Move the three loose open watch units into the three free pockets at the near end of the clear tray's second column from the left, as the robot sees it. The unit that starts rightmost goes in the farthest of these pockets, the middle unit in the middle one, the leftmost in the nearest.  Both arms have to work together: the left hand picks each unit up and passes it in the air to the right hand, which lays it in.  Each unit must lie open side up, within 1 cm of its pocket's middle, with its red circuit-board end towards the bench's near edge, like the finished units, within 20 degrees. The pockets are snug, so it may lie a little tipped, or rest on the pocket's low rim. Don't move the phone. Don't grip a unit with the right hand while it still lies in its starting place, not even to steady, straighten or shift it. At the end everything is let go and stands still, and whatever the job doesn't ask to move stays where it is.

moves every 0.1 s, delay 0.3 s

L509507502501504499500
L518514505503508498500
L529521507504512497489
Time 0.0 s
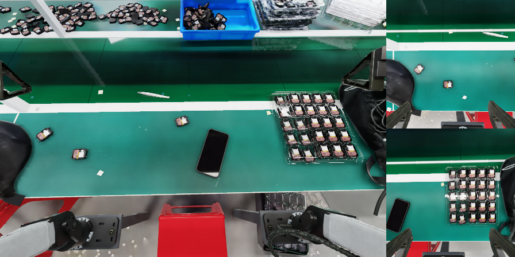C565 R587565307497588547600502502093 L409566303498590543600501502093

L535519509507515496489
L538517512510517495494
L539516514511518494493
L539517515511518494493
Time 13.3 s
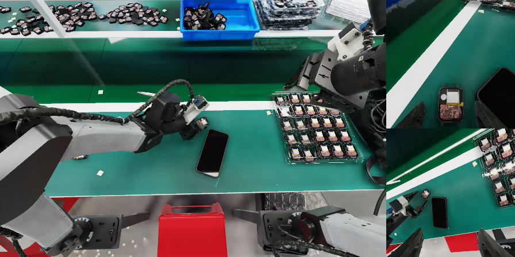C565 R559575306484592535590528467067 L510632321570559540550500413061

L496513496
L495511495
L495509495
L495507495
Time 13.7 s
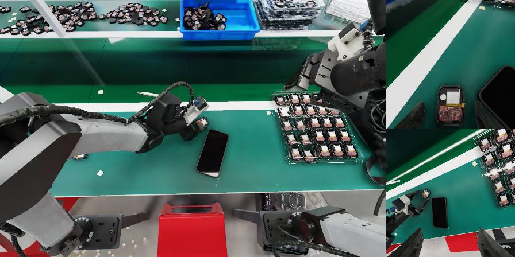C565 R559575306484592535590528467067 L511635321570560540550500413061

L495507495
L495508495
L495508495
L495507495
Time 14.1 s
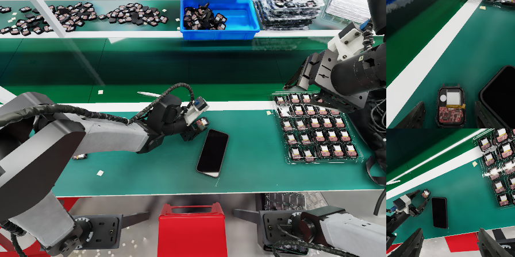C565 R559575306484592535590528467067 L511635321570559540550500413061

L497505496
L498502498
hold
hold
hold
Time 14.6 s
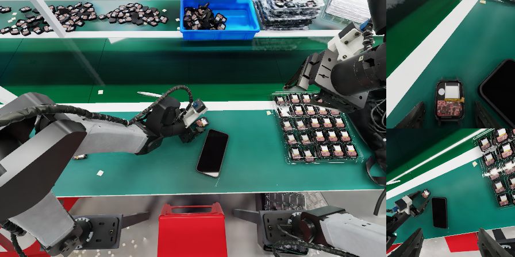C565 R559575306484592535590528467067 L509637320569561539550500413061

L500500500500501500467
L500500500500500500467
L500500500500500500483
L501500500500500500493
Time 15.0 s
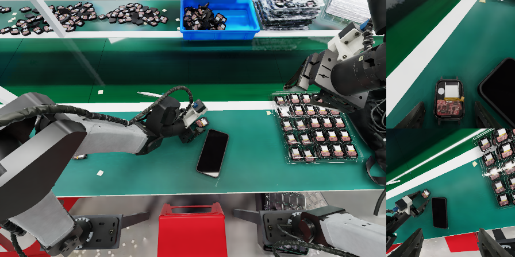C565 R559575306484592535590528467067 L509637320569561539549500413054

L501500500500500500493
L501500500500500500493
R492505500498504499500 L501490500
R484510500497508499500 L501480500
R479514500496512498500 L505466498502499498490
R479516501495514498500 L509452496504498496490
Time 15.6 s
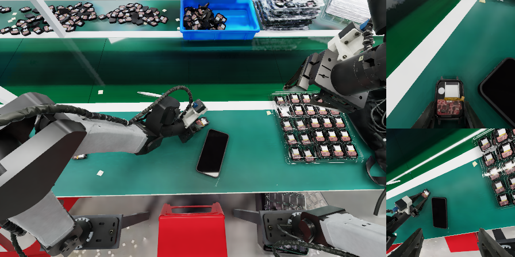C565 R559575306484592535590528467067 L509637320569561539549500413036

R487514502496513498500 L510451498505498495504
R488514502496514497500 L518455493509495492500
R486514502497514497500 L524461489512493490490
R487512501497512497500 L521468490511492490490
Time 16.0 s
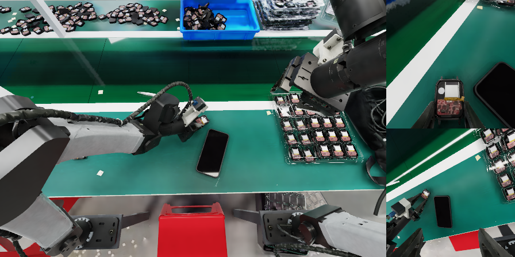C565 R552578306487594532588525460067 L510631319570559540549501413036

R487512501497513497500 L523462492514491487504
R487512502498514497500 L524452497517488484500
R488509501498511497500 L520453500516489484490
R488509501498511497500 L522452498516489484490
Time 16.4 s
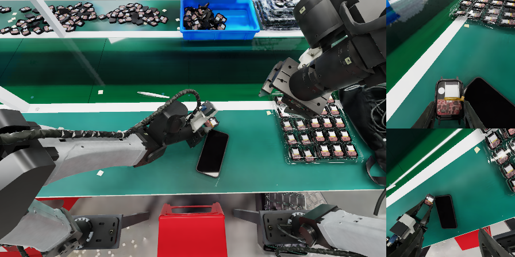C565 R547582306493596528584521450067 L517625312572553544549505413036

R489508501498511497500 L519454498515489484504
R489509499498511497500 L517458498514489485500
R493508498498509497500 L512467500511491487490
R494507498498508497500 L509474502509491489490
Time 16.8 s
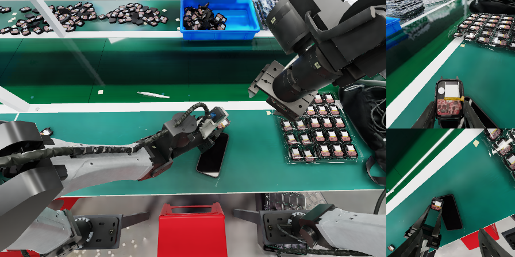C565 R542585307496596526579519442067 L524617309575538554555511417036

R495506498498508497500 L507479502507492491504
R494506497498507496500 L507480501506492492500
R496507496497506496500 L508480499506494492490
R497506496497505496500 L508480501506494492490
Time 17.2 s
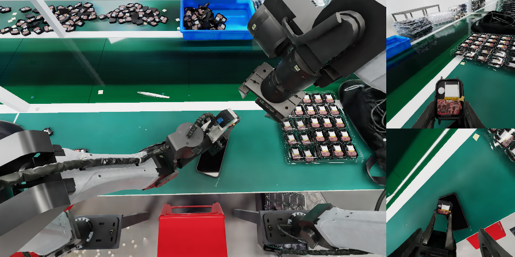C565 R539587307499597525574518436067 L529609307575525562560514421036

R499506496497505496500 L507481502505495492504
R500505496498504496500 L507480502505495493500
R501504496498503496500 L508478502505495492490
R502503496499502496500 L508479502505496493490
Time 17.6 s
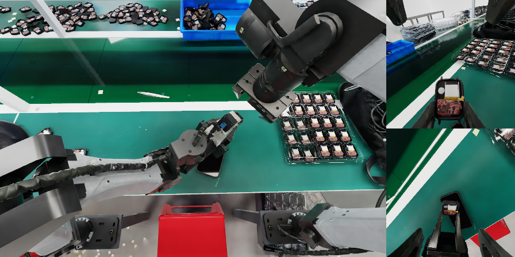C565 R536588308500597524571517432067 L531608306573520565563515424036

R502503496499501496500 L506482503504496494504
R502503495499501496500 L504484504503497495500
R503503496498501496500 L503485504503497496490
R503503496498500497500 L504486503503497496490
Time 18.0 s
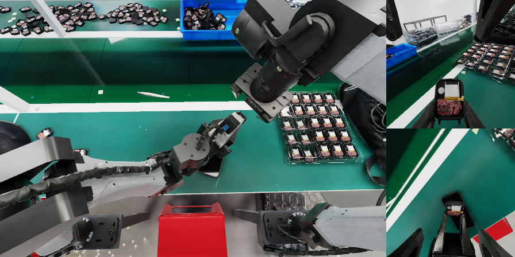C565 R535588308501597523569517430067 L532606305573516567565515426036

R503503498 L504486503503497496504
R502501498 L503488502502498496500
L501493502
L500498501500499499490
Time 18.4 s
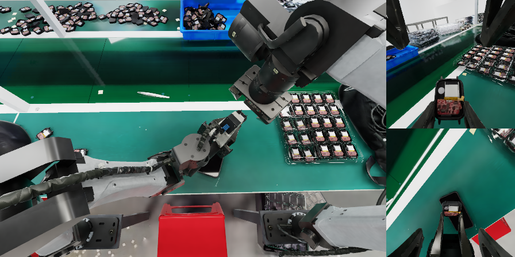C565 R536589307503597522569514429067 L533604305572514568566515427036

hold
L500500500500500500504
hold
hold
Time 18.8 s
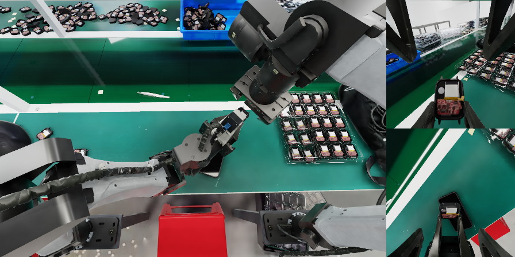C565 R536589307504597522569513429067 L533602306571511570568515428036

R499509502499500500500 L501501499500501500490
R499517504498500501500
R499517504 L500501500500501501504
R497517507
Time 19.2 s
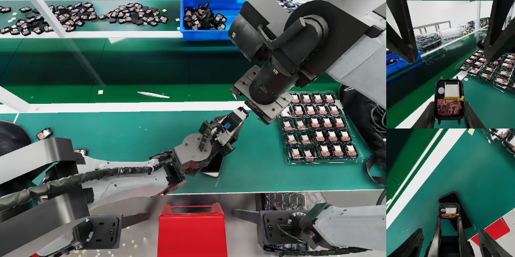C565 R536589307504597522569513429067 L533602306571511570568515428036

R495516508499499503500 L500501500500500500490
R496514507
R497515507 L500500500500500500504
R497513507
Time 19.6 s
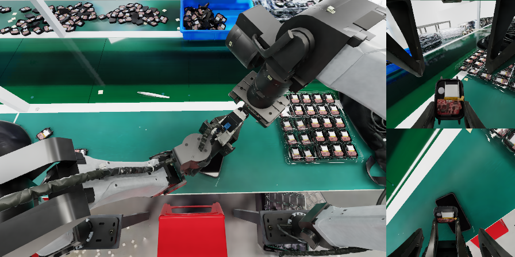C565 R536593307505598520570511429067 L533602306571511570568515428036

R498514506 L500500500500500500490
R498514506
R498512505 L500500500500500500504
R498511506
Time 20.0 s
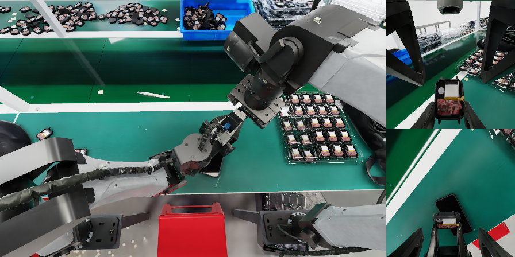C565 R536597308505598520570511429067 L533602306571511570568515428036

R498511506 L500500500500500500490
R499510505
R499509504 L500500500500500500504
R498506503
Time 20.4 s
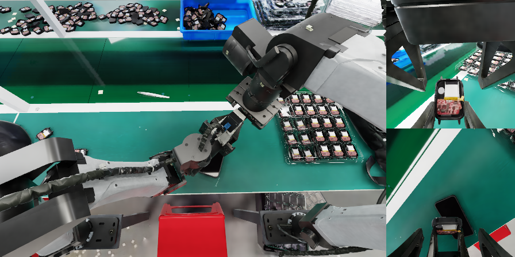C565 R536599308504598520570512429067 L533602306571511570568515428036

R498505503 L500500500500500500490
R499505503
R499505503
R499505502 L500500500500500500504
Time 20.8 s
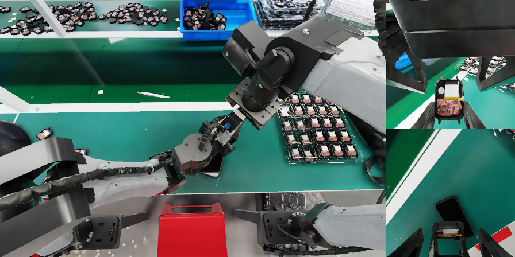C565 R536600309504598520570512429067 L533602306571511570568515428036

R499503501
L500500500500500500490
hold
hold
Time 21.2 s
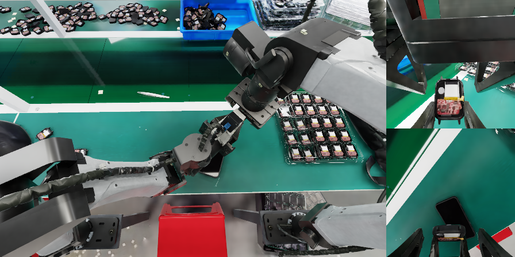C565 R536601309503598519570512429067 L533602306571511570568515428036

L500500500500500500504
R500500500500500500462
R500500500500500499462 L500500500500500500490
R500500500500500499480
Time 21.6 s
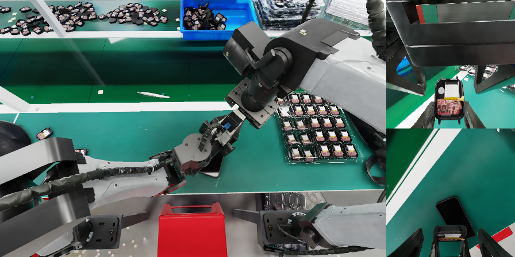C565 R535601309502598519570512430067 L533602306571511570568515428036

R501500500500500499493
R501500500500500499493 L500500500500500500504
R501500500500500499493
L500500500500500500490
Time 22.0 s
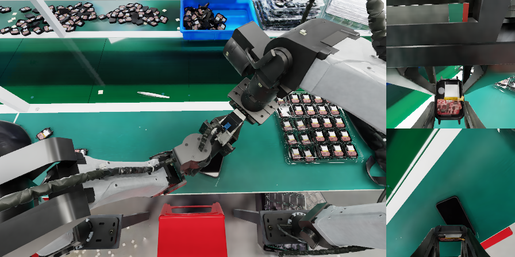C565 R535601309502598519570512430036 L533602306571511570568515428036

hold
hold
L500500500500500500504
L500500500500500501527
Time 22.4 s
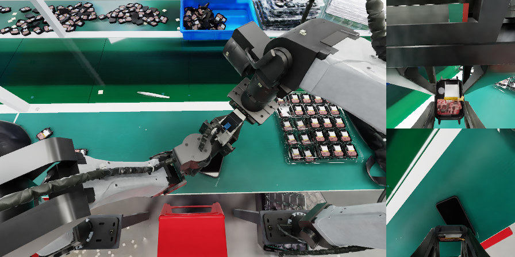C565 R535601309502598519570512430036 L533602306571511570568515428036

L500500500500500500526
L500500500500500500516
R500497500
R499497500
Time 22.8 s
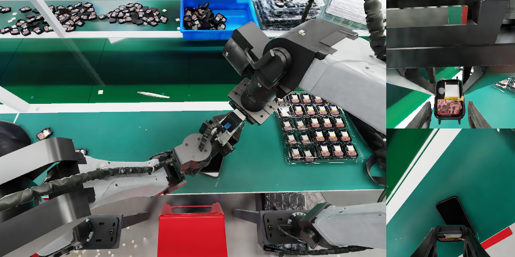C565 R535602309503598519570511429036 L533602306571511570568515428061

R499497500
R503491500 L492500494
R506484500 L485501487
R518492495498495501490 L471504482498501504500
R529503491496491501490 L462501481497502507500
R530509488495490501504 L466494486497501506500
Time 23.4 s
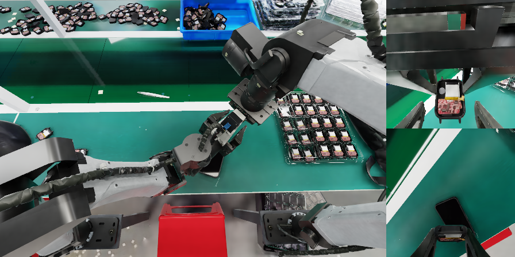C565 R536601310503598519570511429036 L532603305571512569568515428061

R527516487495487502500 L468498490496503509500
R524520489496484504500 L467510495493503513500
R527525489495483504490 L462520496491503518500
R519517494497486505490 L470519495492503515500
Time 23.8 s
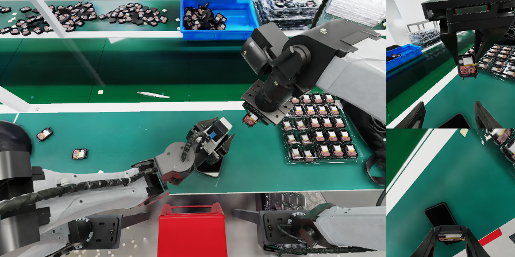C565 R545603308505599515573507432036 L524601300572515568566516427061

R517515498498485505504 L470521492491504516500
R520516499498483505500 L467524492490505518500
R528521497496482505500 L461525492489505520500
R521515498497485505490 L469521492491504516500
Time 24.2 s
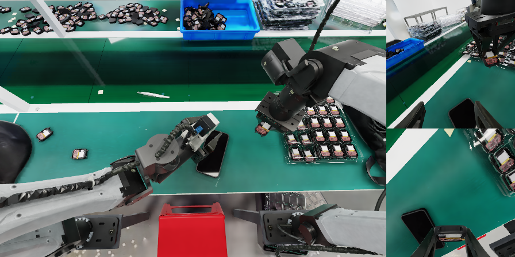C565 R556611305503600508581502442036 L514601300570527566563520425061

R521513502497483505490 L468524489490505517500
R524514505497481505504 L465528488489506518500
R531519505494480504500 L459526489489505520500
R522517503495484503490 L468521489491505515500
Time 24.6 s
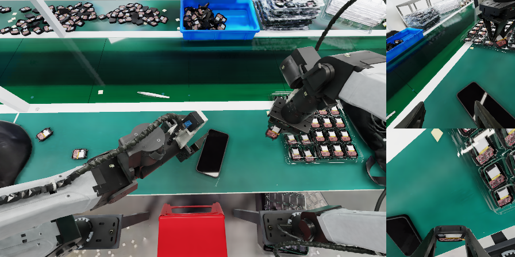C565 R565616304501600503586501450036 L506602301568538563559522423061

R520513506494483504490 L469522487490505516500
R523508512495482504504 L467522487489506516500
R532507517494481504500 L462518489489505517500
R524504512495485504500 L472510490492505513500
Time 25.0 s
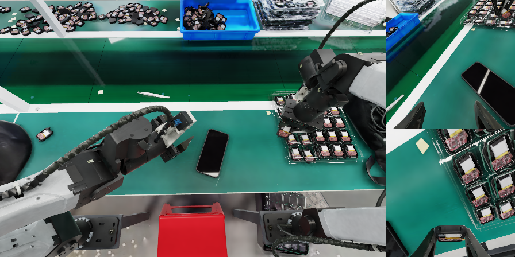C565 R575620306500600499592499462036 L497606300563551558554525420061

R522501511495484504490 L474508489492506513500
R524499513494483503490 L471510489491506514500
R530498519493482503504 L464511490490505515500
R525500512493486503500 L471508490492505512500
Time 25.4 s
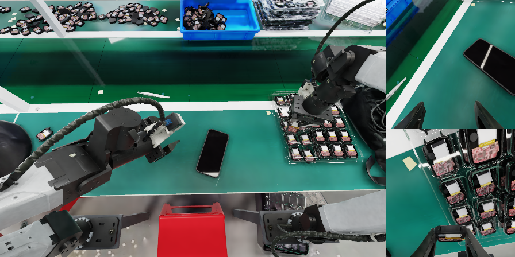C565 R586623312499600494597499476036 L487611299556565551547526416061

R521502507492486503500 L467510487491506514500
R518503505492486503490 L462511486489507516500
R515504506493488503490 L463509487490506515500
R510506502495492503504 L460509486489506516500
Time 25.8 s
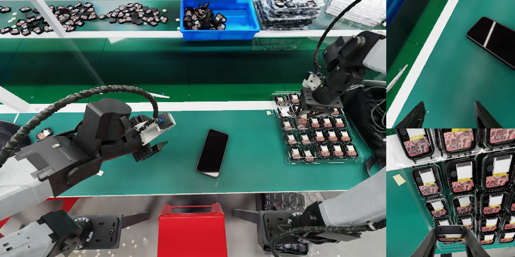C565 R595623319500600490599499487036 L478613299548574546543526414061

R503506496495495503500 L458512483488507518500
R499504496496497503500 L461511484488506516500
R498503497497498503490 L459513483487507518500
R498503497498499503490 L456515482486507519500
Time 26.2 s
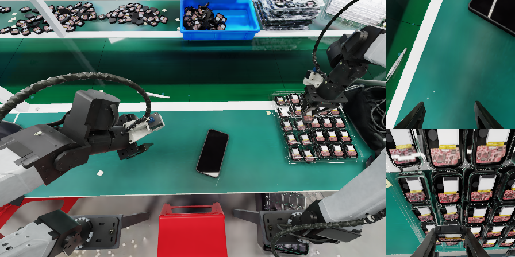C565 R600624322501599486600498498036 L467615299538584540537526411061

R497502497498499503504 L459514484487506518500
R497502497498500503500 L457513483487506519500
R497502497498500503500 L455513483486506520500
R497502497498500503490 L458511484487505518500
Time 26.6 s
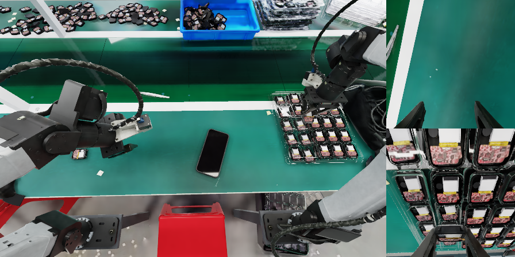C565 R601624321501599485600499500036 L455617298526592531529523407061

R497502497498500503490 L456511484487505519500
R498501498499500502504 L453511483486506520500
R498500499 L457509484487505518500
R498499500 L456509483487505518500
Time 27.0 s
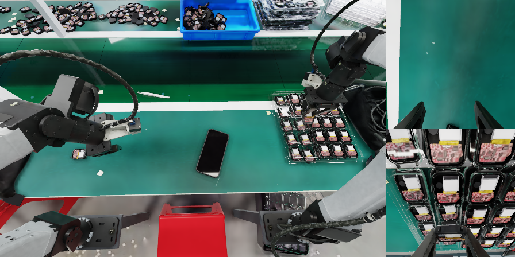C565 R601625321501599484600499500036 L444620298511597522522519404061

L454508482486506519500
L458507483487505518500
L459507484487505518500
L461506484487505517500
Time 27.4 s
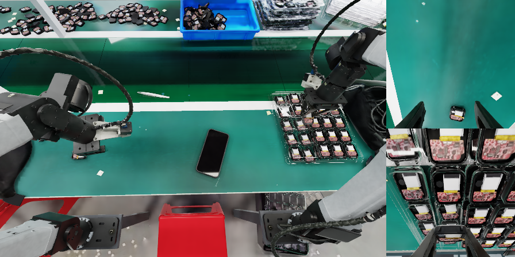C565 R600625320500599483600500501036 L432623297495599515516515402061

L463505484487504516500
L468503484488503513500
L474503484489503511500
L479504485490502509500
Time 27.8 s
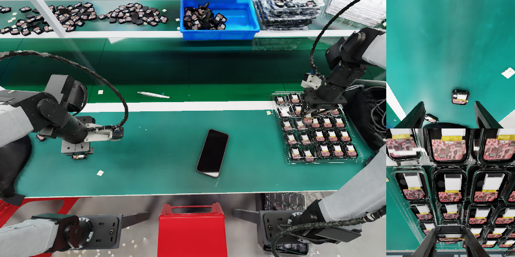C565 R600625320500599483600501500036 L420626296480598508511510401061

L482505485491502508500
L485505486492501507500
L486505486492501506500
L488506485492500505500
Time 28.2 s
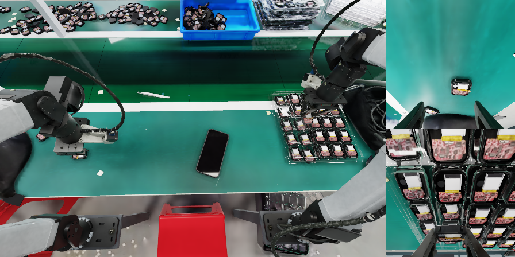C565 R600625320500599483600501500036 L414627296471596503507505400061

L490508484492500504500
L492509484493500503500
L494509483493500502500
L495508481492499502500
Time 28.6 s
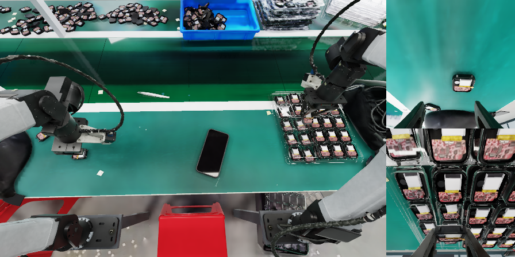C565 R600625320500599483600501500036 L410628296466594502506504400061

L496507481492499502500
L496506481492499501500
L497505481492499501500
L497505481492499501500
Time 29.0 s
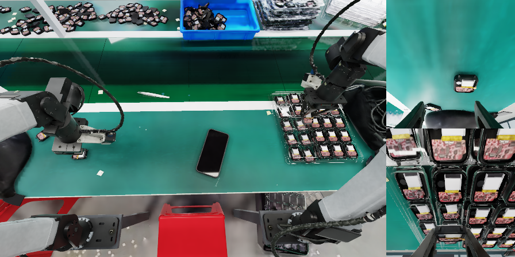C565 R600625320500599483600501500036 L410629297465594503505505400061

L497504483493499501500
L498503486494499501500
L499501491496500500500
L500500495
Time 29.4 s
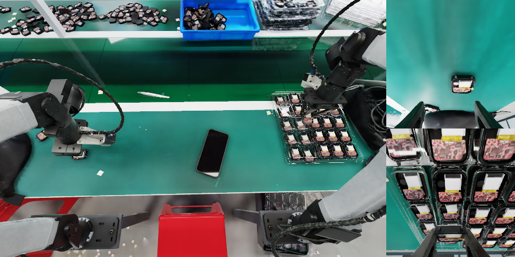C565 R600625320500599483600501500036 L409630295465594500505502400061

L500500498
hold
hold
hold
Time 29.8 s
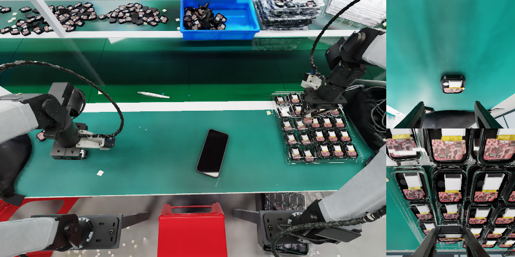C565 R600625320500599483600501500036 L409630292464593496506498400061

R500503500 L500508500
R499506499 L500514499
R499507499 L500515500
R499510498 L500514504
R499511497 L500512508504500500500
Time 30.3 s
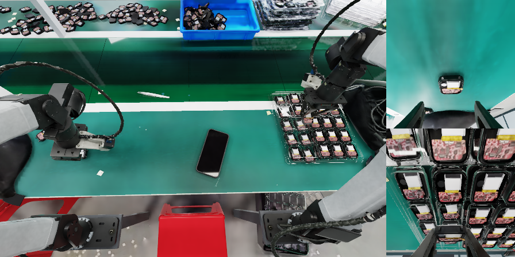C565 R600625321500599483600500500036 L408632290464593494506496400061

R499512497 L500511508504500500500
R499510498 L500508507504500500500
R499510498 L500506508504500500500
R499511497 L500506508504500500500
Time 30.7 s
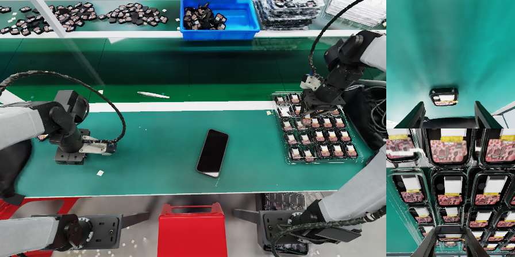C565 R600627320500599483600500500036 L408636289464593493506495400061

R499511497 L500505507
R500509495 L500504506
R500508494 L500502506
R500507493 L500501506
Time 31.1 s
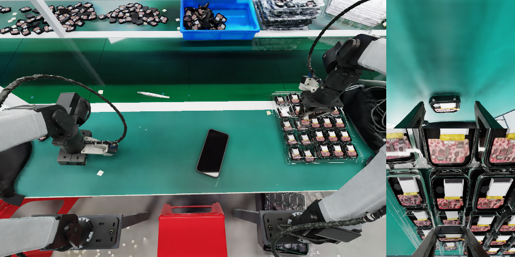C565 R600629320500599483600500500036 L408638290464593495506496400061

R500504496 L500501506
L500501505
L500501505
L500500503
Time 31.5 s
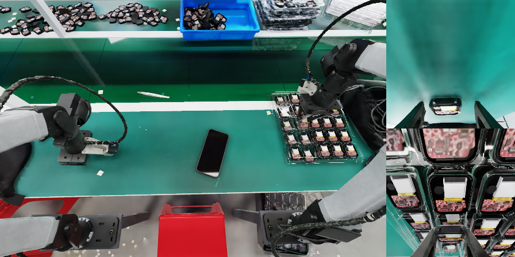C565 R600631319499598482600501500036 L408638290464593495506497400061

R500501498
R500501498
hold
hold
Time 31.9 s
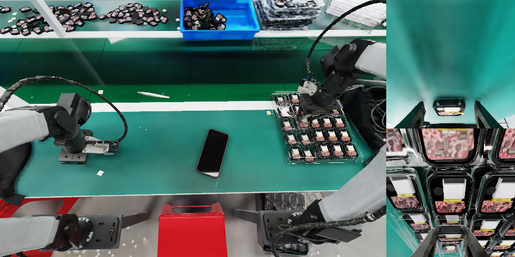C565 R600631319499599483600501500036 L408639291464593497506499400061

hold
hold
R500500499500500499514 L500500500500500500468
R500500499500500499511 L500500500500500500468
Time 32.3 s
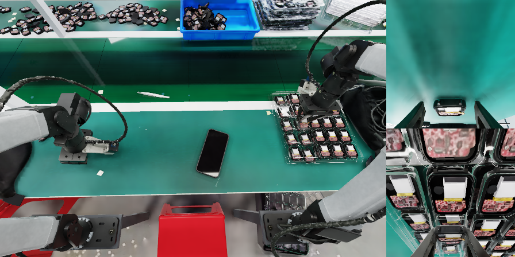C565 R600631319500599483600501500036 L408639291464593497506499400061

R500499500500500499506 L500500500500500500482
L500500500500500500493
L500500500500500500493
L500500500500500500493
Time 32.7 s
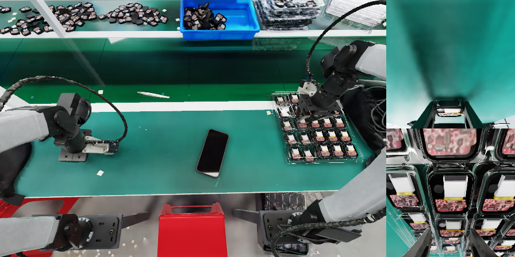C565 R600631318500599483600501500047 L408639291464593497506499400036

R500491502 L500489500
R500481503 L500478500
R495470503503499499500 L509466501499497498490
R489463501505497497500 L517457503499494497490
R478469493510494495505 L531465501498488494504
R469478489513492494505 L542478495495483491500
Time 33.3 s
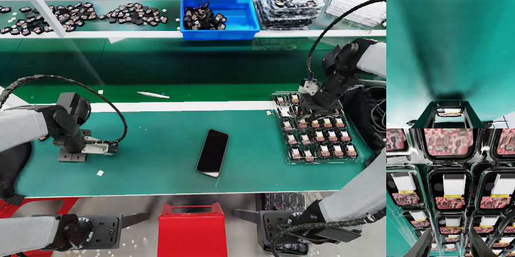C565 R600629319500599484600500501046 L408637291464593496506497400036

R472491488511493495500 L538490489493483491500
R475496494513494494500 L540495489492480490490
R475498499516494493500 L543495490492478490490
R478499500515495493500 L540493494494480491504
